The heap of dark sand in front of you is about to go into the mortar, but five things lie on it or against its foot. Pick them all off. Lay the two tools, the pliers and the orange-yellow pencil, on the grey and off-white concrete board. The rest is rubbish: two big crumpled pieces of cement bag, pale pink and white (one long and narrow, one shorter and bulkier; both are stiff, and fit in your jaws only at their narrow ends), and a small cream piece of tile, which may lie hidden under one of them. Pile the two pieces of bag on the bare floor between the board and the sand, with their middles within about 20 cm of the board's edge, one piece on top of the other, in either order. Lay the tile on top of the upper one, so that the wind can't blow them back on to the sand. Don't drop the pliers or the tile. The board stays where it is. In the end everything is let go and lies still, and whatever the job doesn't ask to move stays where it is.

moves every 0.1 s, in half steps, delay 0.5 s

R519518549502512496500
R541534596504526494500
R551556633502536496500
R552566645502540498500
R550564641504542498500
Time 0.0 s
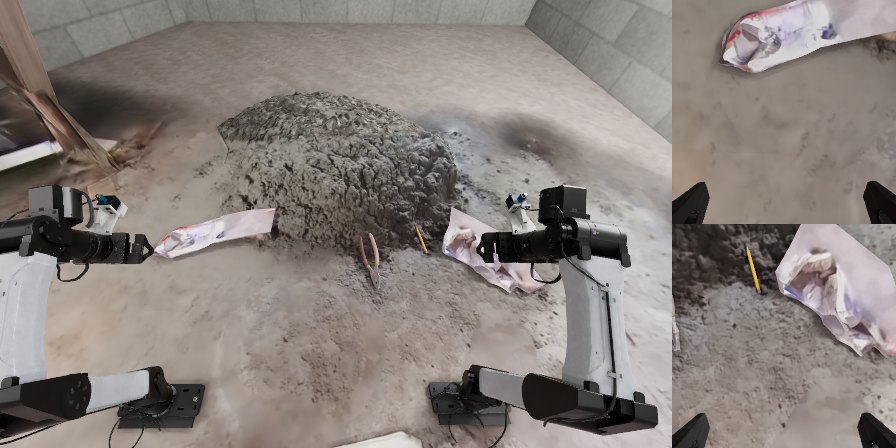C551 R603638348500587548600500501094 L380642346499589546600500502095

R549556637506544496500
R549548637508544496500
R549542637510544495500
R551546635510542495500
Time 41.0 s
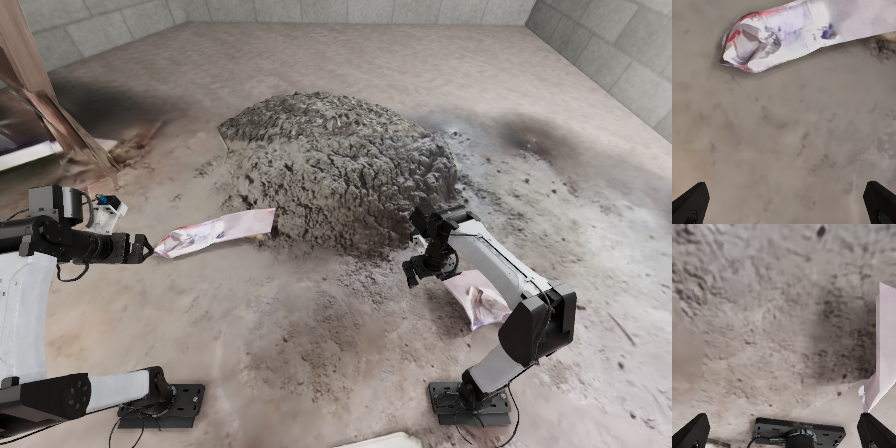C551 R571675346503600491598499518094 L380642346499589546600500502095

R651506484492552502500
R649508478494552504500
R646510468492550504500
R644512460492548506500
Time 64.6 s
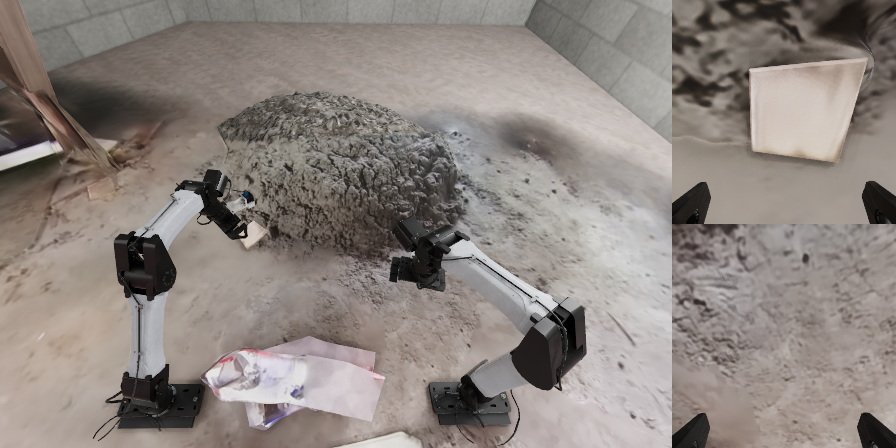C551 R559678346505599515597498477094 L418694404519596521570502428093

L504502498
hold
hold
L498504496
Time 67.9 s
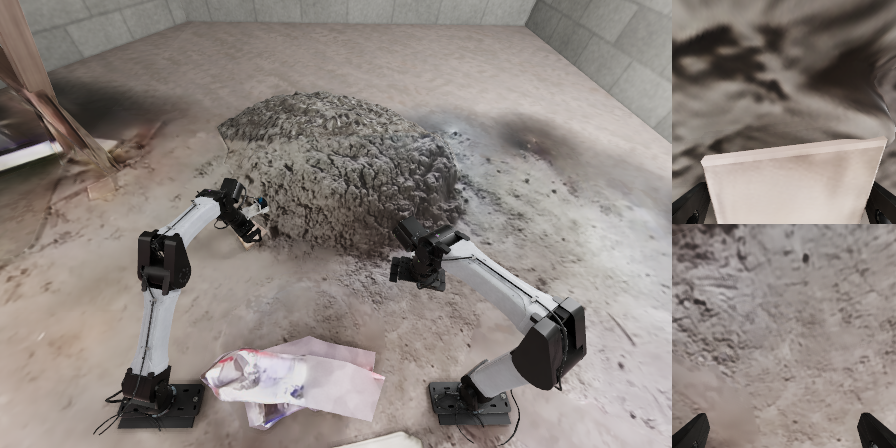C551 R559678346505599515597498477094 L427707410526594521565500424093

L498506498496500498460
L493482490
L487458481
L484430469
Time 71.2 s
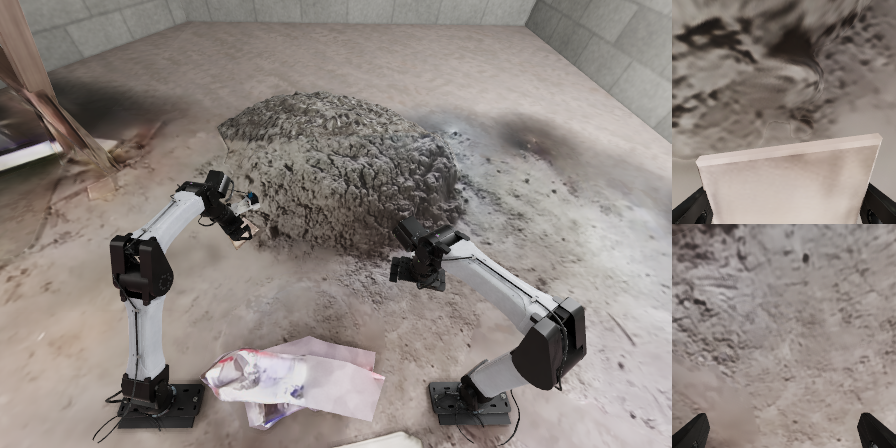C551 R559678346505599515597498477094 L425691400528594520563498423085

L553446339484518503490
L549464336480520507490
L547470334477524509490
L545468334479526509490
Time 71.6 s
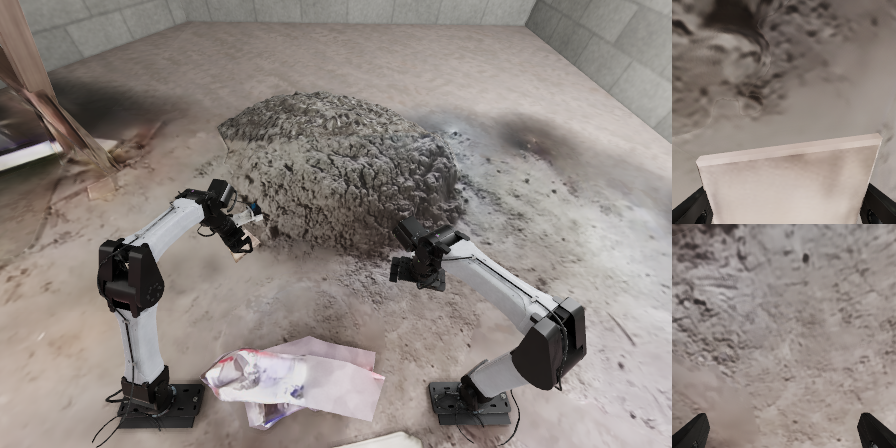C551 R559678346505599515597498477094 L430688384528595512559493420085

L545472336483530509490
L543476334483532511490
L545486336483536513490
L545496340485540515490
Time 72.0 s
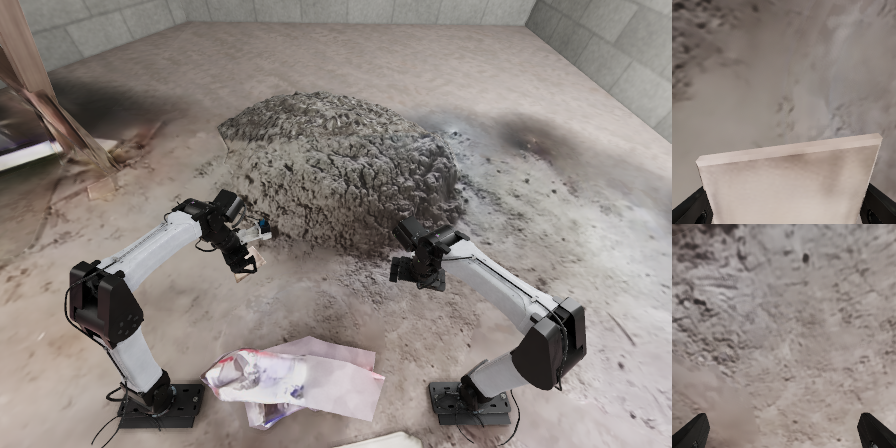C551 R559678346505599515597498477094 L441679360528596503548489413085

L543506340485542517490
L539512342487544517490
L534514346491542520490
L530518351491542524490
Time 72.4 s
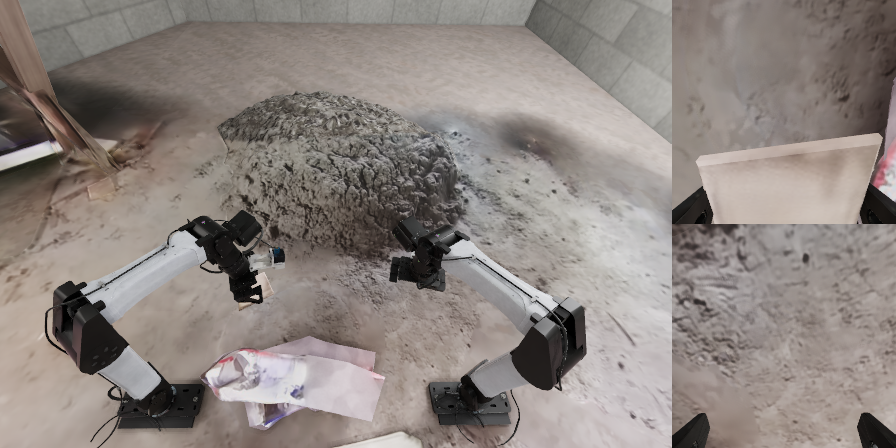C551 R559678346505599515597498477094 L451675335525597492530485406085

L517536381490530534490
L505554412492520542490
L497556452496508540490
L487546475498500534490
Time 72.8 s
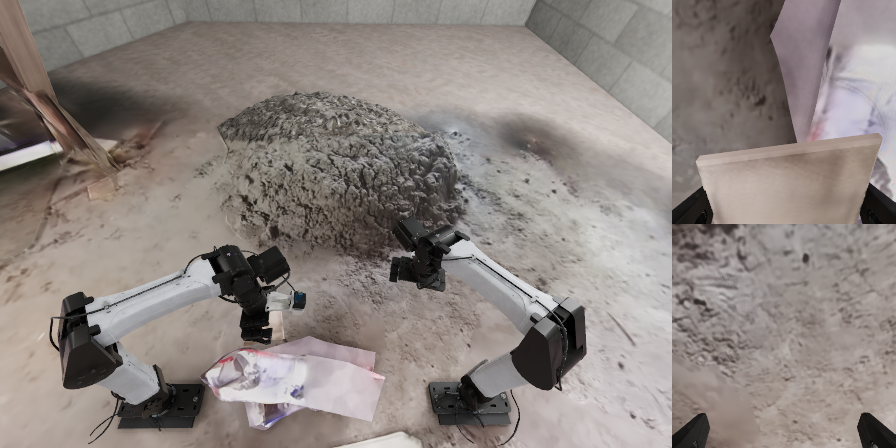C551 R559678346505599515597498477094 L463676310516597481504480402085

L483532489503498522490
L482524493503498516490
L482516493503498512490
L480514495503500512490
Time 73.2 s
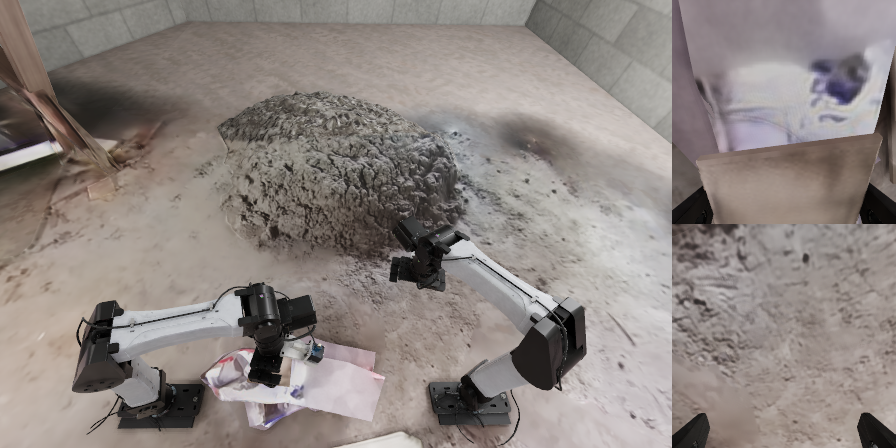C551 R559678346505599515597498477094 L468683290498597474487474404085

L480512495503500512490
L480510495503500512490
L480510497501500512490
L480510497501500510490
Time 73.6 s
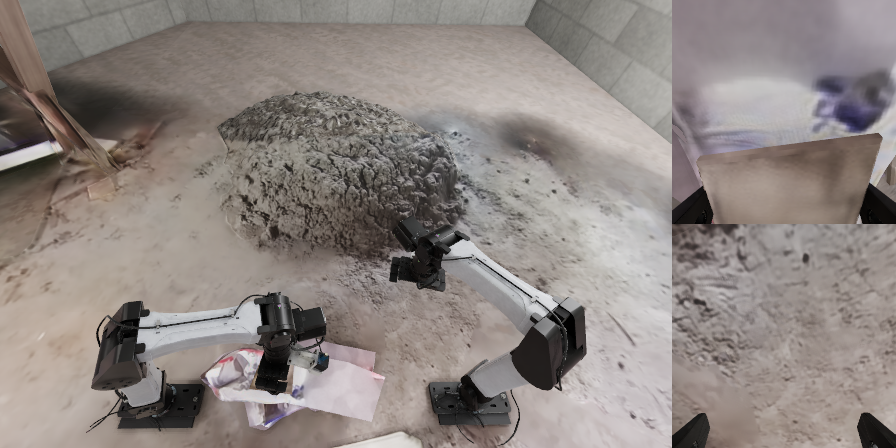C551 R559678346505599515597498477094 L469688288492596473489472405085

L480508497501500510490
L482508497501500510490
L482506497501500510490
L482506497499500510490
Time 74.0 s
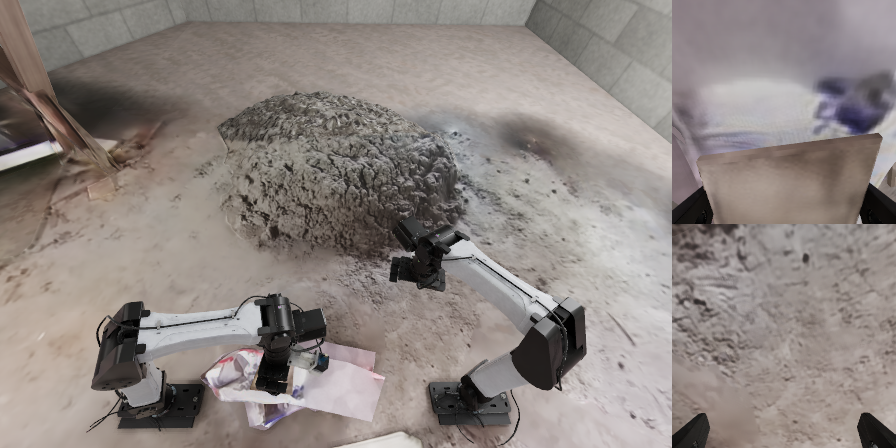C551 R559678346505599515597498477094 L469688288491596474489473404085

L482506497500502508490
L484506497500502508490
L484506497500502508490
L484506497500502508490
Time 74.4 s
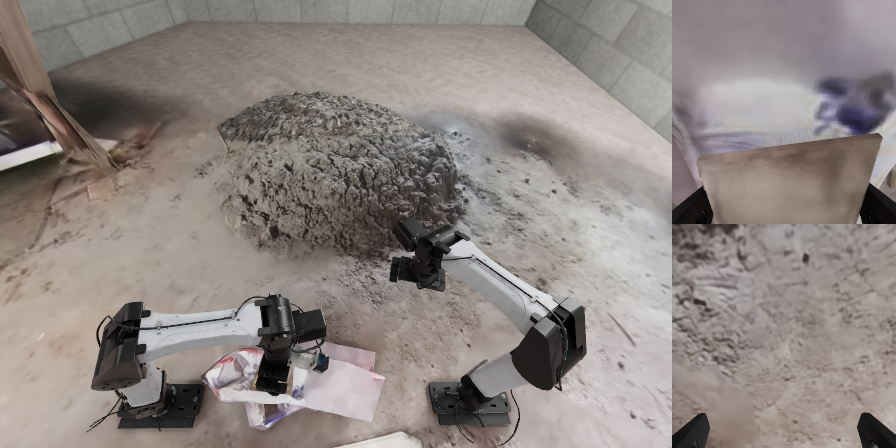C551 R559678346505599515597498477094 L469689288491596474490473404085

L484506497500502508490
L484506497500502508490
L484506497500502508490
L484506497500502508490
L484506497500502508514
L484506497500502508510
L484506497500502508509
L482506491496502508500
L484506491496504508500
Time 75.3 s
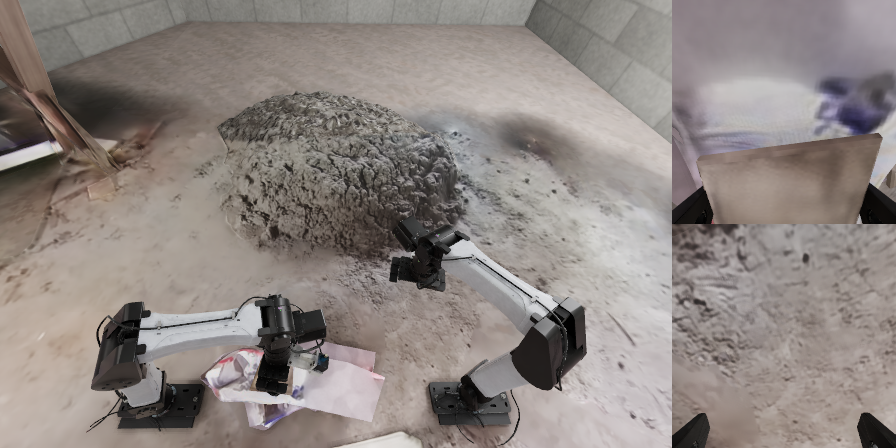C551 R559678346505599515597498477094 L468689288491596474491473404085

L482506491496504508500
L492476500498502494500
L500446508503502478500
L510414533516488461500
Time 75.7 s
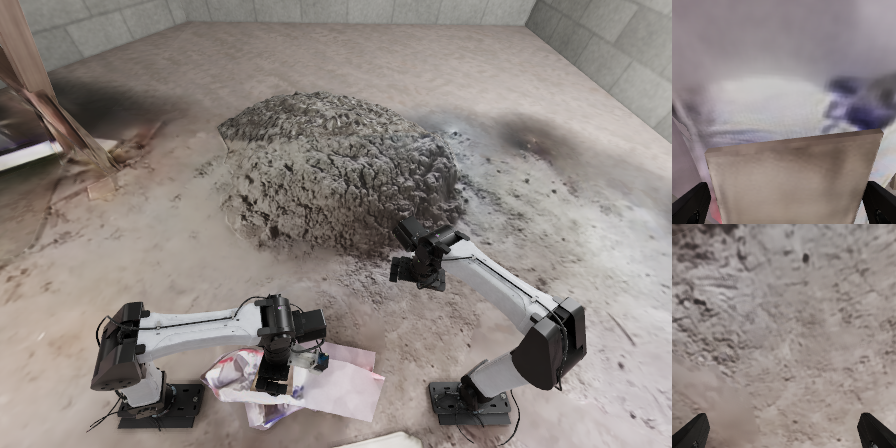C551 R559678346505599515597498477094 L468689289491597476491475404093

L527386558531474446500
L542378576541454438500
L551384587546438436500
L546410575535434446500
L539426562527436453500
L534446546516454465500
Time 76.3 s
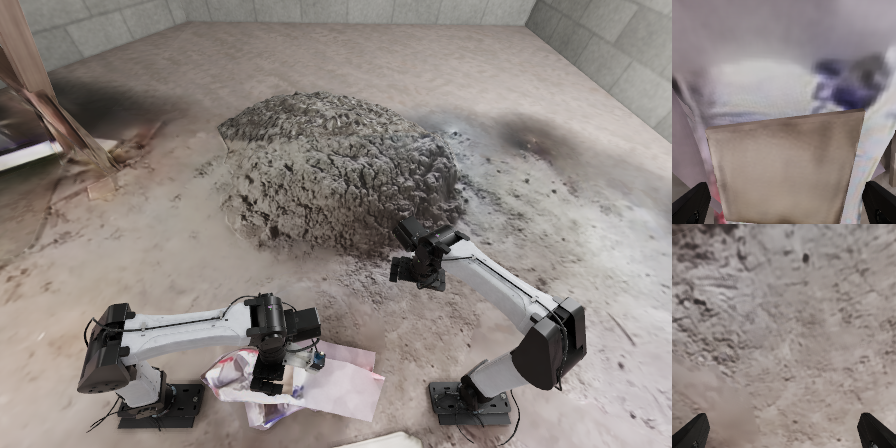C551 R559678346505599515597498477094 L467684289497598479491479403093

L530456534512470473500
L529464526507484476500
L527466520507492478500
L525466517507494480500
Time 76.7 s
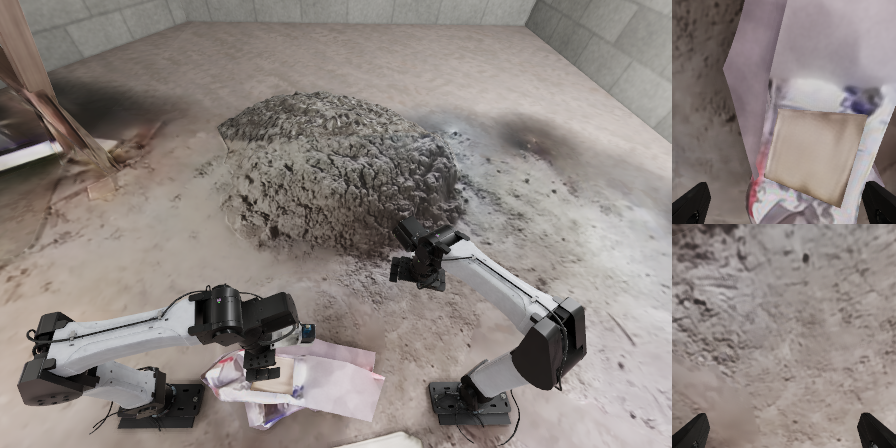C551 R559678346505599515597498477094 L469670297522598500513497401093

L525466517507496480500
L523468515505498482500
L519472511505500484500
L514478509503500490500
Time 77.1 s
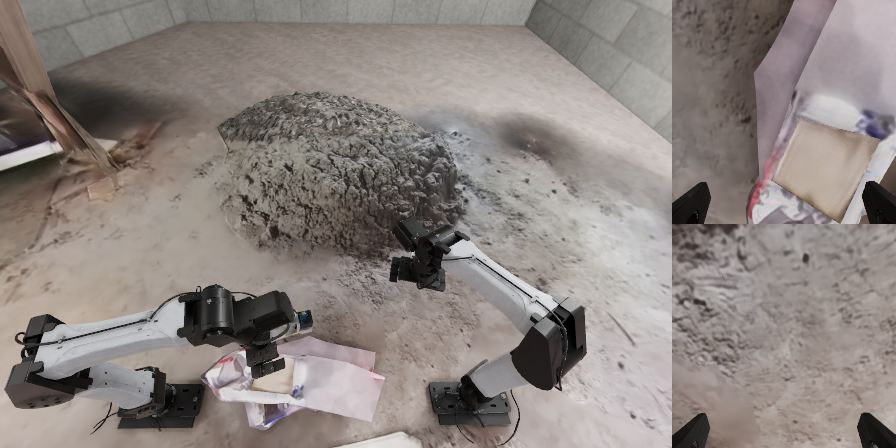C551 R559678346505599515597498477094 L470668300526596507527500404093

L510484505502500494500
L504490502
hold
hold
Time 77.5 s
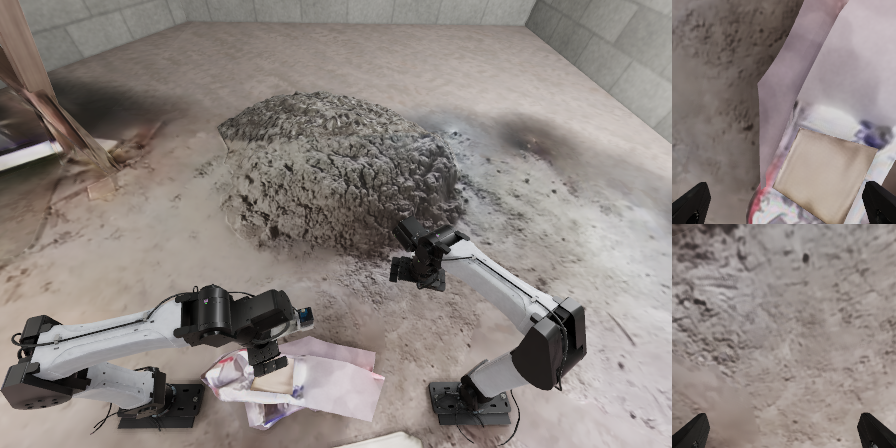C551 R559678346505599515597498477094 L472667301531595509529500404093

hold
hold
hold
hold
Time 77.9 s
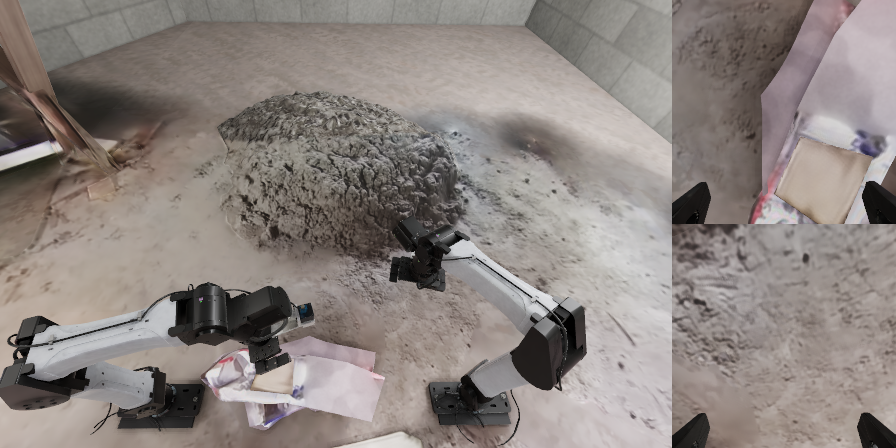C551 R559678346505599515597498477094 L474664302535593511530500404093

hold
hold
hold
hold
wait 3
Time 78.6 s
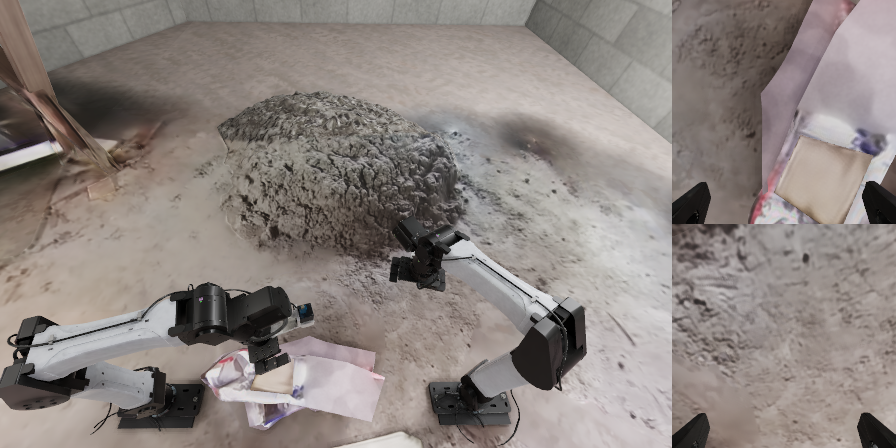C551 R559678346505599515597498477094 L473664302534593510530500404093

done
